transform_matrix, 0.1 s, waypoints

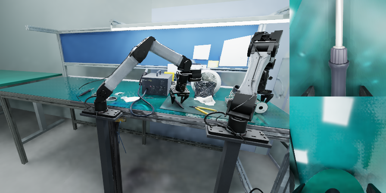R 325 -485 30, -25 7 -97, 15 -98 -11, 77. L 270 -57 17, 24 14 -96, 44 -90 -2, 58. Camera -566 -118 314, 90 30 -31, 31 -95 0
right matrix: 0.957 0.150 -0.249 0.325 0.173 -0.982 0.075 -0.485 -0.233 -0.115 -0.966 0.030; gripper: 0.077
left matrix: 0.863 0.442 0.245 0.270 0.418 -0.897 0.144 -0.057 0.283 -0.022 -0.959 0.017; gripper: 0.058

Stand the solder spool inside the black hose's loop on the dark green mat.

right matrix: 0.955 0.145 -0.257 0.325 0.170 -0.983 0.075 -0.483 -0.242 -0.116 -0.963 0.025
left matrix: 0.867 0.429 0.253 0.272 0.407 -0.903 0.136 -0.056 0.287 -0.015 -0.958 0.010
